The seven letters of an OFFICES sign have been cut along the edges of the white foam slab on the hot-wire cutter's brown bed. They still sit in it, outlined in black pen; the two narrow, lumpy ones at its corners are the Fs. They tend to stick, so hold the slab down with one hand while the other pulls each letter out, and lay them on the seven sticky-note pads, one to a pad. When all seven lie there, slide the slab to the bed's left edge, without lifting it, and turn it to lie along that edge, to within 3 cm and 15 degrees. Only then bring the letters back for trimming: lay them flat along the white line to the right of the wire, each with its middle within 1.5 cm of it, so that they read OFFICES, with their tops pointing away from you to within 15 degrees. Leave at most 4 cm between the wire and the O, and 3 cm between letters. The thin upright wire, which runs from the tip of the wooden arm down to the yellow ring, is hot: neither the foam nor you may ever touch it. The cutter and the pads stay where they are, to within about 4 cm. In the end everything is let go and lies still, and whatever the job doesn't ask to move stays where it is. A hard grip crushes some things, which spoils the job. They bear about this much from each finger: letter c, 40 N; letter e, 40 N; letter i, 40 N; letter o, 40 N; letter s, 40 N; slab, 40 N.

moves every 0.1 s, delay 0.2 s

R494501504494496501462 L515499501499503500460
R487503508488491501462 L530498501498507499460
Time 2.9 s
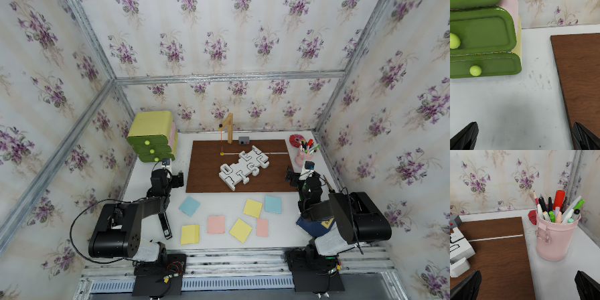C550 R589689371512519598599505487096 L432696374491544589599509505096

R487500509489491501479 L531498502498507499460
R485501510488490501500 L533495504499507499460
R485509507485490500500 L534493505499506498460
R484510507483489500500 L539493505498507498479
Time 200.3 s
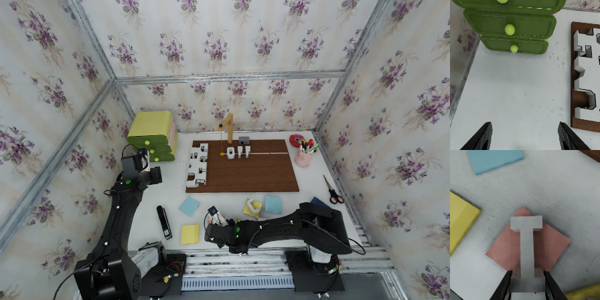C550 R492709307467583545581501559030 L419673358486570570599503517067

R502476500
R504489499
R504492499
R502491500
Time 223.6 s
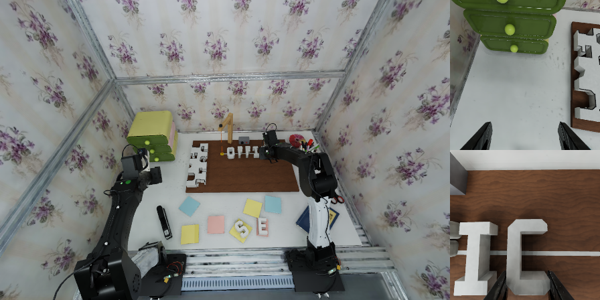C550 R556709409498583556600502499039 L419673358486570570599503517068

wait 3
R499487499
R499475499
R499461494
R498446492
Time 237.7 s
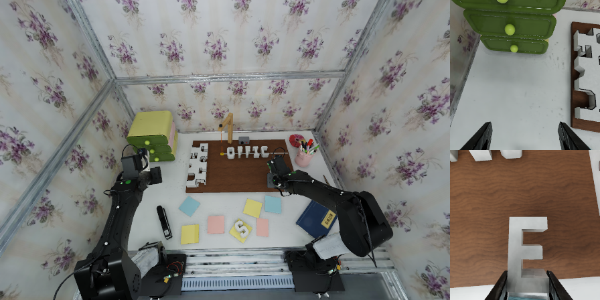C550 R560699362505584554600499492036 L419673358486570570599503517068

R501498550504495503500
R499498541504495503500
R499498540504495503500
R500499542503494503500
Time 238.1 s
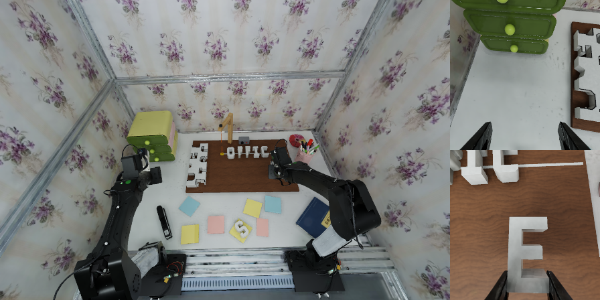C550 R563699374504584554600499494036 L419673358486570570599503517068

R503500549503495503500
R502501539503495503500
R501503536502495503500
R501503538501495503500
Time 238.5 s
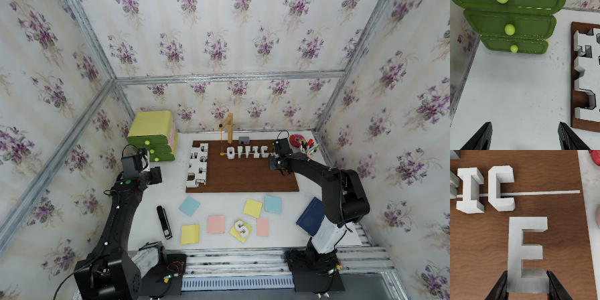C550 R565698386503583556600500495036 L419673358486570570599503517068

R504503547502495503500
R502504536501496503500
R501511529501495502500
R498517525500495502500
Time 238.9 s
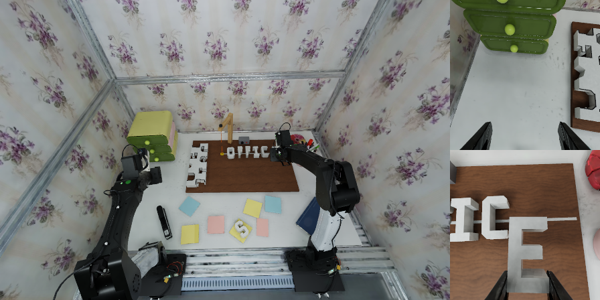C550 R568697398502582557600500495036 L419673358486570570599503517068

R498519527500495503500
R499517524501496503500
R497516517501496503500
R494516511502496503500
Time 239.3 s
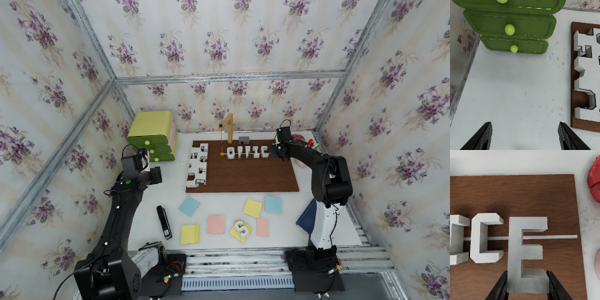C550 R570700405502583555600500497036 L419673358486570570599503517068

R492516510503496503500
R492516510503497503500
R492517508503497503500
R493520506502497503500
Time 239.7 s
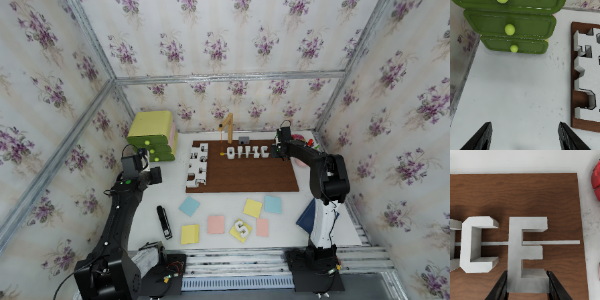C550 R571703407501584555600500497036 L419673358486570570599503517068

R493521505502497502500
R493521505502497502500
R493518506502497502500
R493514506502498503500
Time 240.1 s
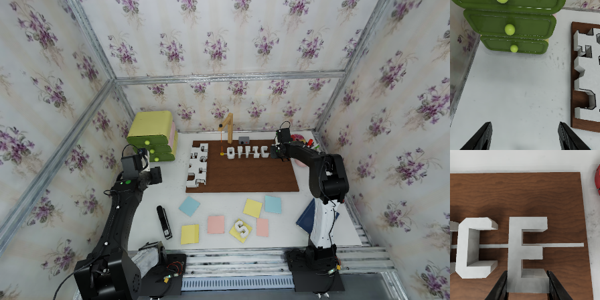C550 R571705407501583555600500497036 L419673358486570570599503517068

R493512506502498503500
R493511505502498503500
R493511505502498503500
R493511505502498503500
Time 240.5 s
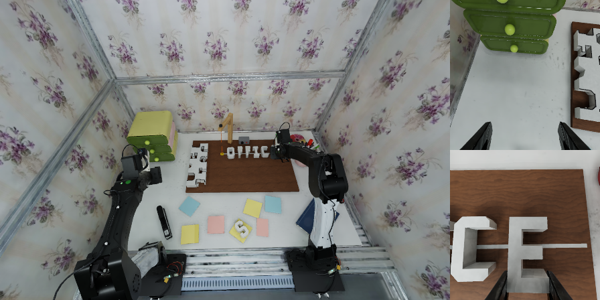C550 R571706407501583556600500498036 L419673358486570570599503517068

R493510504501498502500
R495506503
R496501502
R497498501
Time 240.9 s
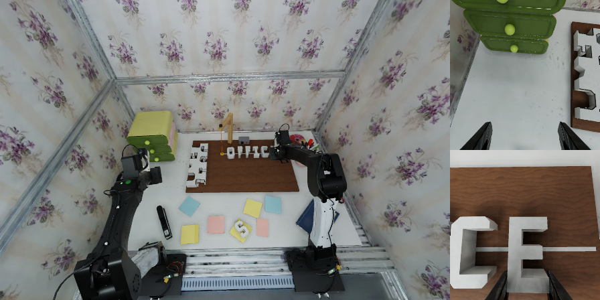C550 R570709408499583556600502499036 L419673358486570570599503517068

hold
hold
hold
hold
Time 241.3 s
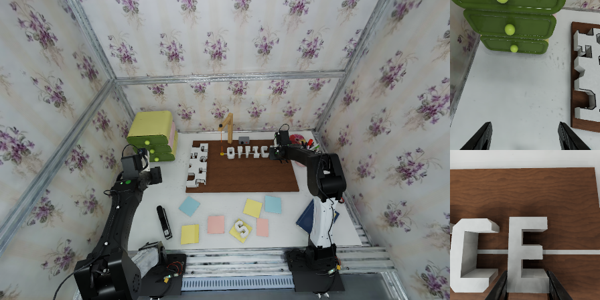C550 R570709409498582557600503499036 L419673358486570570599503517068

R501499500500500500514
R501499499500500500510
R501499499500500500506
R500499499
hold
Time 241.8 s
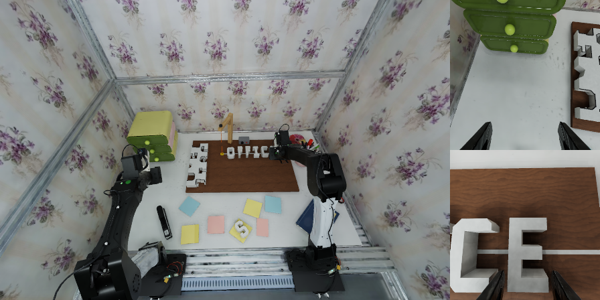C550 R570709409498582557600503499046 L419673358486570570599503517068

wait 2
R500486500
R500474500
R500460495
R499445493
R499440483
R498445475
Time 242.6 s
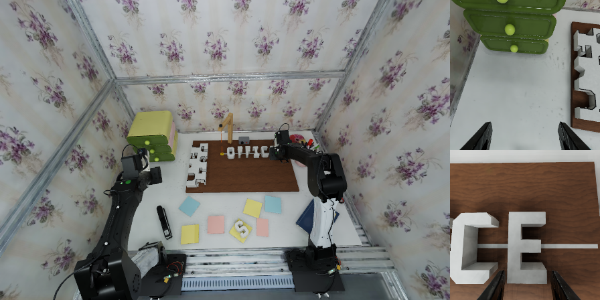C550 R570707407499584554600502499046 L419673358486570570599503517068

R492466465501498500500
R484488457498496500500
R484502466496496499500
R482503469498495499500
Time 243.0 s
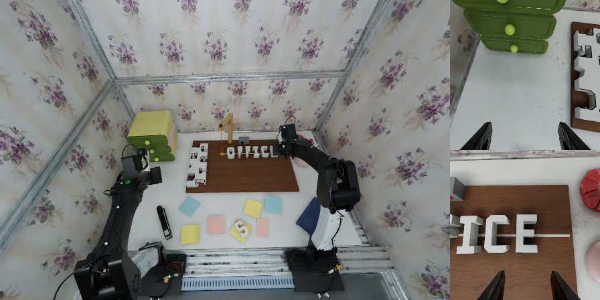C550 R570691400497581559600503500046 L419673358486570570599503517068

R482498469500495500500
R481495465502494500500
R477490467504494501500
R476490469504494501500
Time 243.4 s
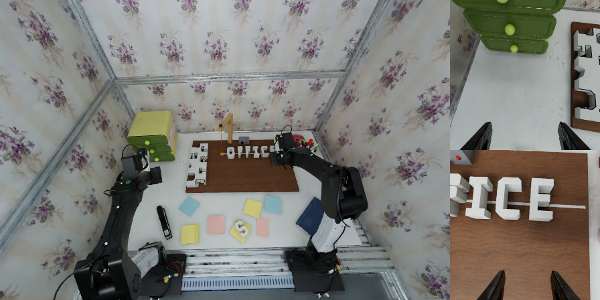C550 R565695387495584553600502506046 L419673358486570570599503517068

R476493467504494501500
R484493478503496501500
R485494478503497500500
R483494476503497500500
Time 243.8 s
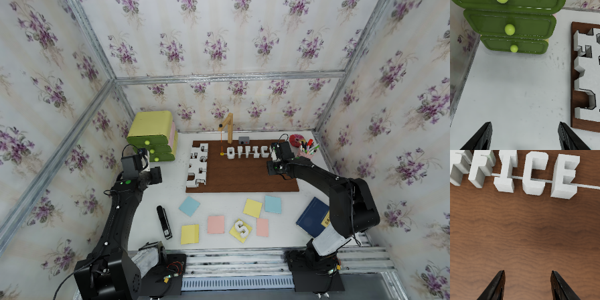C550 R558695375490584553599502515046 L419673358486570570599503517068

R479497466503495500500
R485495475502497500500
R487495477503498501500
R486496475503498500500
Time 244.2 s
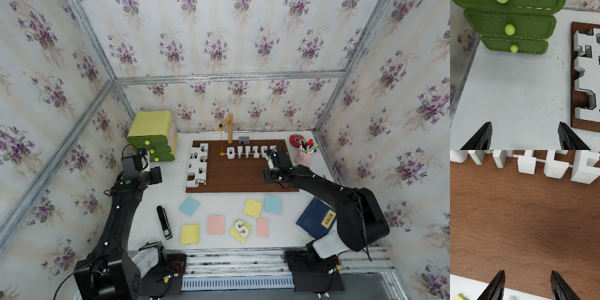C550 R552695365486584553598503522046 L419673358486570570599503517068

R481500465502496500500
R486497476
R488496477502498500500
R488498473501499500500
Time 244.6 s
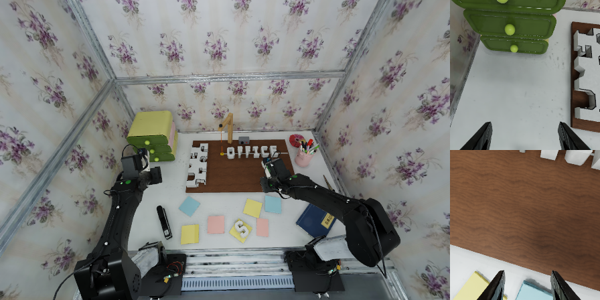C550 R547696355482583553596503528046 L419673358486570570599503517068

R483501464501497499500
R488500473
R491500474500499499500
R491501471500499499500
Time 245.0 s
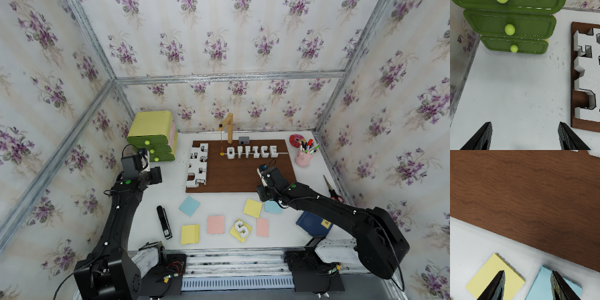C550 R541696345478582553594504534046 L419673358486570570599503517068

R487502463500498498500
R491501472
R493502475500500498500
R492503472500500498500
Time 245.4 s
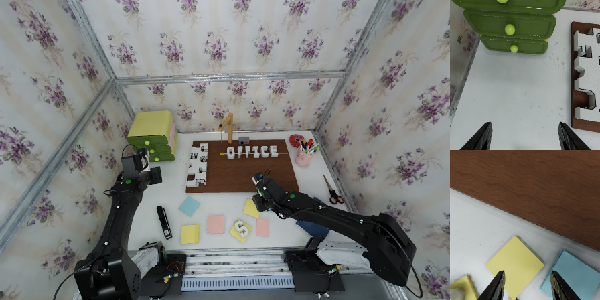C550 R536696335474582551591504541046 L419673358486570570599503517068

R488503464500498498500
R492501474
R495501476501501499500
R493502473501501499500
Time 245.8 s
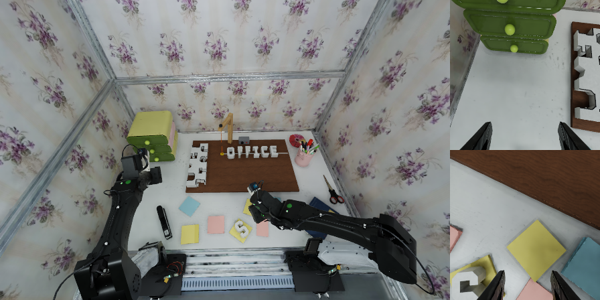C550 R530697324471582548588504547046 L419673358486570570599503517068

R489503467501499498500
R488502468501499498500
R493502475502501498500
R495502480502502498500
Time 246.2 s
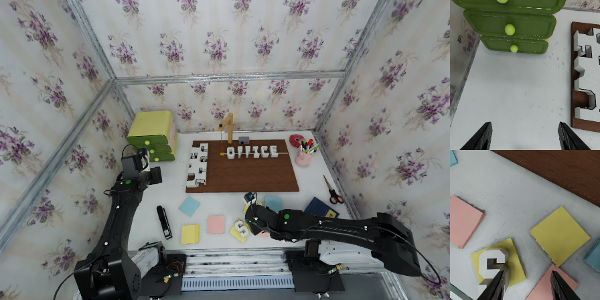C550 R525698314467583546585505552046 L419673358486570570599503517068

R497501486502503498500
R498501491502503498500
R498500494502503498500
R497499495502503499500
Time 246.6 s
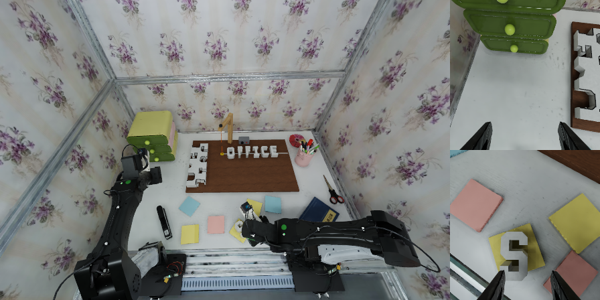C550 R523700305466583545583504555046 L419673358486570570599503517068

R497498496503502499500
R496497496503502499500
R496496497503502499500
R496496497503502500500
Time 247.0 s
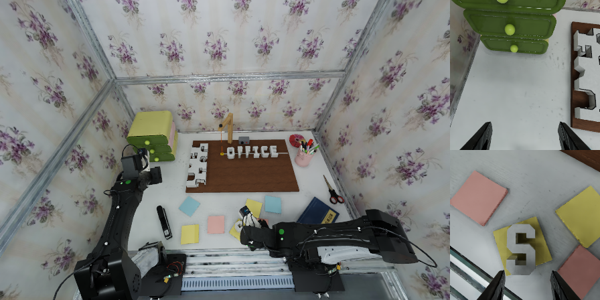C550 R522701302467583544583504555046 L419673358486570570599503517068

R497495499503502500500
R498495501503502500500
R499495503503502499500
R499495504503502499500
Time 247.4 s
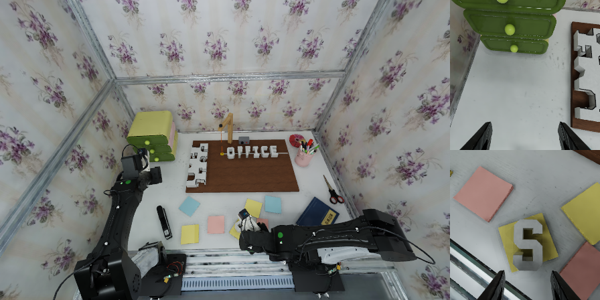C550 R521702300466583544583504556046 L419673358486570570599503517068

R499495504503502499500
R499494504503502499500
R499495503503501499500
R501497502
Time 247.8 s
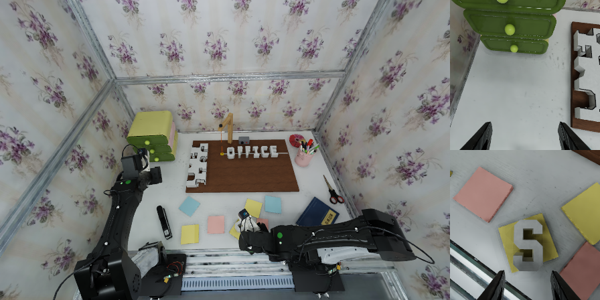C550 R521701300467583545583504555046 L419673358486570570599503517068

R502500501
R502500501
hold
hold
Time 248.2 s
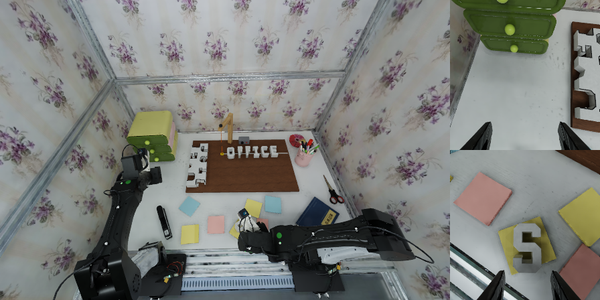C550 R521700301467582547584502555046 L419673358486570570599503517068

hold
hold
R496508503499500501510
R494515505499501501510
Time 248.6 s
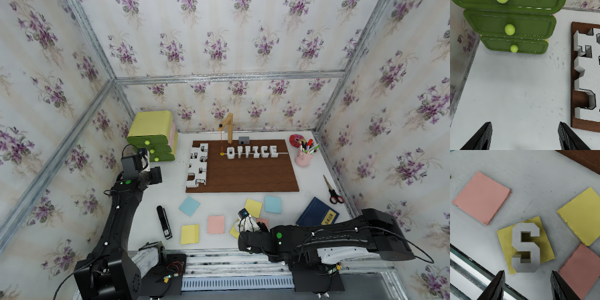C550 R521700301468582547584501555046 L419673358486570570599503517068

R493519506499501501506
R496516505
R499515503
R500514502
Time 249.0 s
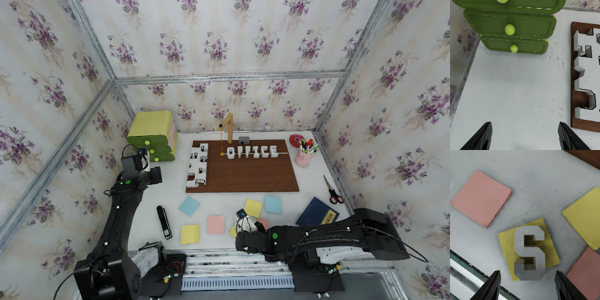C550 R519703302469582547584501554055 L419673358486570570599503517068

R501516501
R502513501
R502512500
R502512500
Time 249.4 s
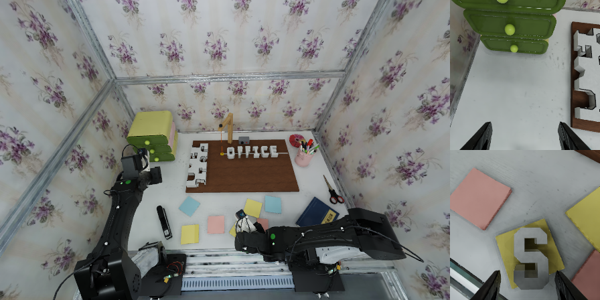C550 R518706302468582547584502554055 L419673358486570570599503517068

R503515500
R503516500
R503512500
R502508500
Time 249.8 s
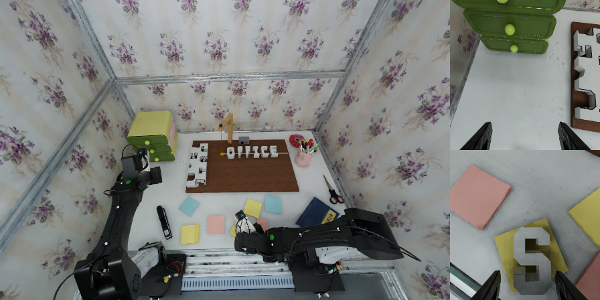C550 R518708302468582547584502554055 L419673358486570570599503517068

R503506500
R503506500
R504507500
R504507500
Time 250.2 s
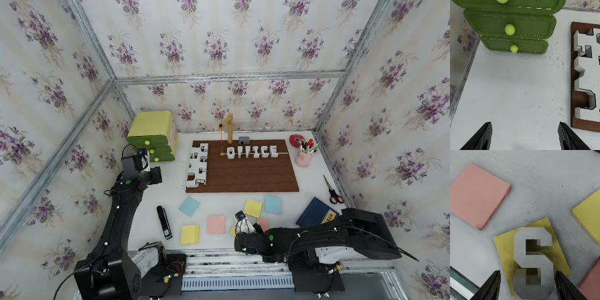C550 R518709302467582547584502554055 L419673358486570570599503517068

R504506500
R502503499
hold
hold
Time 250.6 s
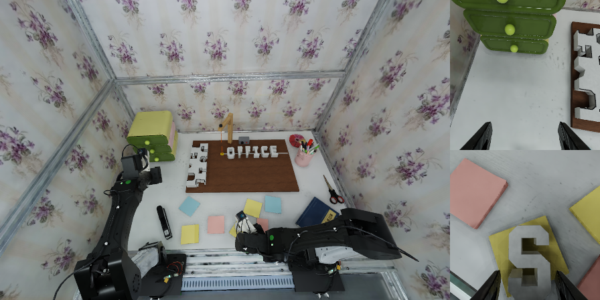C550 R519711302468582547584502554055 L419673358486570570599503517068

hold
hold
hold
R500500500500500500494
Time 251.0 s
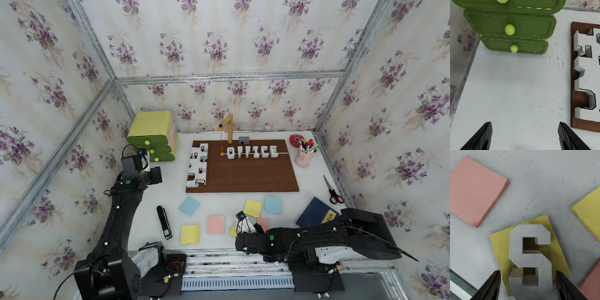C550 R519711302468583546584503554055 L419673358486570570599503517068

R500500500500500500494
R500500500500500500488
R500500500500500500488
R500500500500500500488
R500500500500500500489
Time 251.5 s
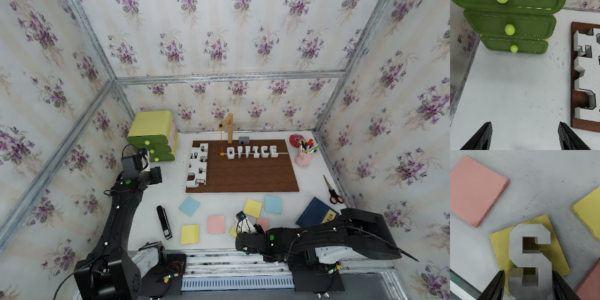C550 R519711302468583546584503554043 L419673358486570570599503517068

R500500500500500500491
R500500500500500500494
R500500500500500500494
R500487500500500500504
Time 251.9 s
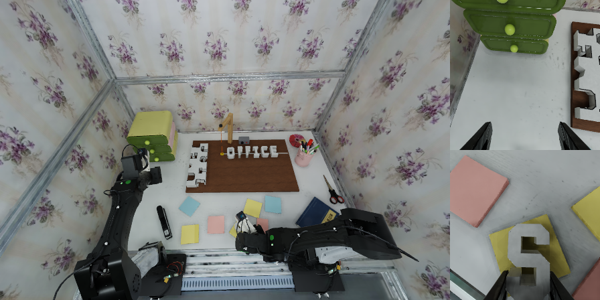C550 R519711302468583546584503554038 L419673358486570570599503517068

R500475500
R500463500
R497455501
R499467501
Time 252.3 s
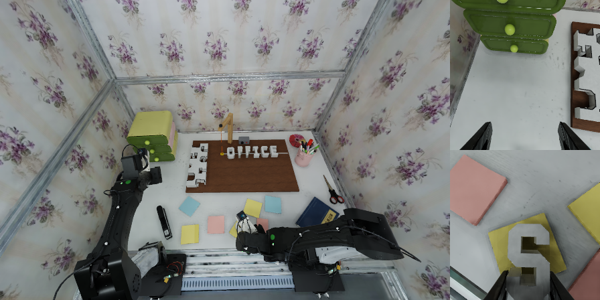C550 R519708302468583546584502554038 L419673358486570570599503517068

R503483500
R506495499500500497500
R503496500
R500495500
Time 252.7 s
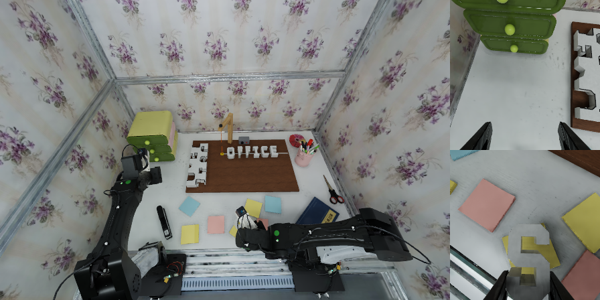C550 R518700302467582546584503554038 L419673358486570570599503517068

R499494500
R498494500
R497494501
R497494501
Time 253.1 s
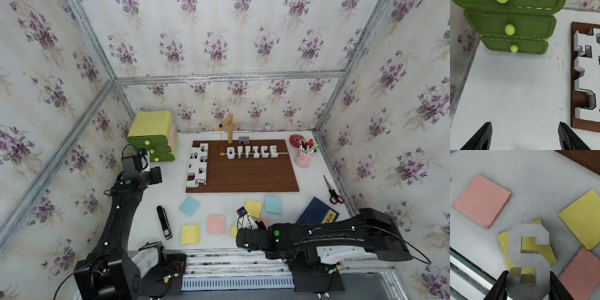C550 R520700302469583546584502554038 L419673358486570570599503517068

R498497500
hold
hold
hold
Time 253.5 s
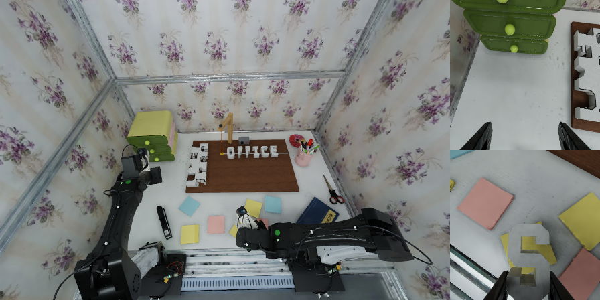C550 R519699302467583546584503554038 L419673358486570570599503517068

R508500513501502500500
R517500526501504500500
R516501524500504500500
R519505524500503499500
R519508524499502498500
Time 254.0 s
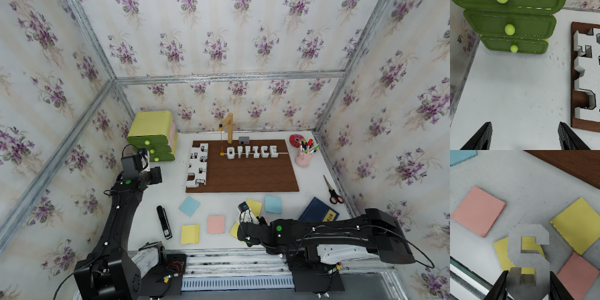C550 R521697308469582549586503550038 L419673358486570570599503517068

R521508527498503499500
R523506531499503500500
R521506531499502500500
R521506532499501500500
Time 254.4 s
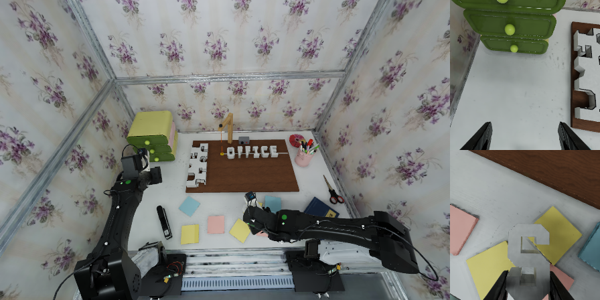C550 R528697317474582551590502544038 L419673358486570570599503517068

R520506532499501500500
R519506532499501501500
R519507533499501501500
R518507534499501501500
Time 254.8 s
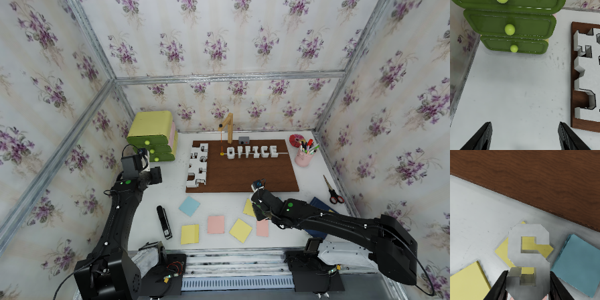C550 R536697330478582553593502536038 L419673358486570570599503517068

R517507535499501501500
R515503536500501501500
R513499539501501502500
R513497541502501503500
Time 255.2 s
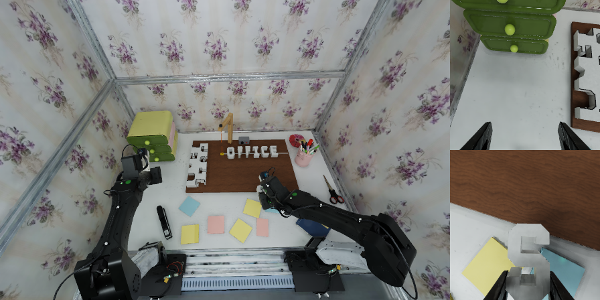C550 R545699341484583553596500529038 L419673358486570570599503517068

R514498541501501503500
R515500541501501503500
R515500541501502503500
R515500541502502503500
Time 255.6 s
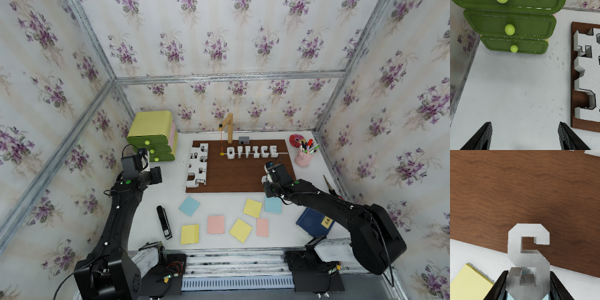C550 R552698353487583554597500523038 L419673358486570570599503517068

R516500542502502503500
R516500542502502502500
R517501542502503502500
R518501542501503502500
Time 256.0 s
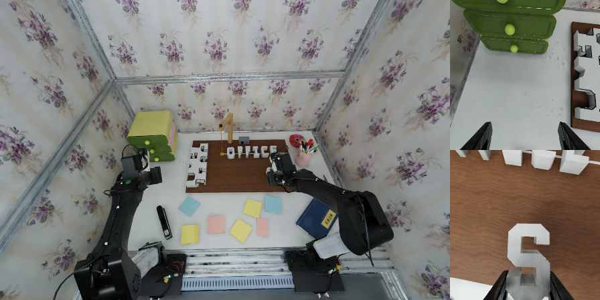C550 R559698366490583555599501516038 L419673358486570570599503517068

R519502541501503503500
R520502541501504503500
R520504539500504502500
R519505539500504502500
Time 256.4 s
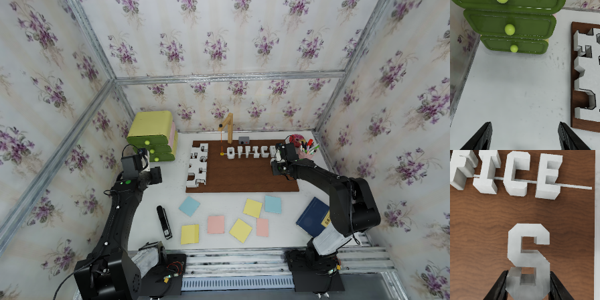C550 R566697380494582556600501510038 L419673358486570570599503517068

R520507538499504502500
R521509536498504502500
R522510535498504502500
R520511533498504502500
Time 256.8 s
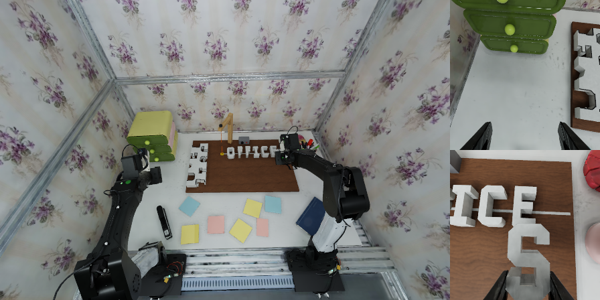C550 R573696394498581558600501503038 L419673358486570570599503517068

R517518528498504502500
R513523523497503502500
R510526517497503502500
R508523513497502502500
